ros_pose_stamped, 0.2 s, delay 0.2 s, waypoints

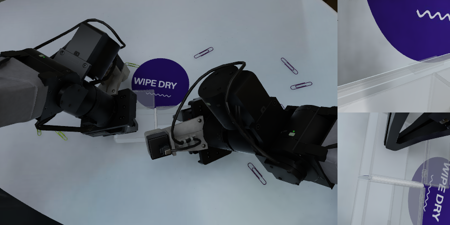R 228 -13 55, 36 54 -76, 85 15 51, 26. L 242 78 15, -2 -45 -89, -2 -89 45, 0. Camera 55 18 567, 36 -2 -93, -4 -100 0
right_pose: {position: {x: 0.2280, y: -0.0133, z: 0.0547}, orientation: {x: -0.554, y: -0.757, z: -0.347, w: 0.016}}
right_gripper: {position: 0.0262}
left_pose: {position: {x: 0.2416, y: 0.0783, z: 0.0153}, orientation: {x: 0.973, y: -0.011, z: -0.009, w: 0.230}}
left_gripper: {position: 0.0000}

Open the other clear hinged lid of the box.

right_pose: {position: {x: 0.2334, y: -0.0111, z: 0.0444}, orientation: {x: -0.555, y: -0.753, z: -0.353, w: 0.015}}
right_gripper: {position: 0.0260}
left_pose: {position: {x: 0.2416, y: 0.0803, z: 0.0074}, orientation: {x: 0.974, y: -0.010, z: -0.009, w: 0.225}}
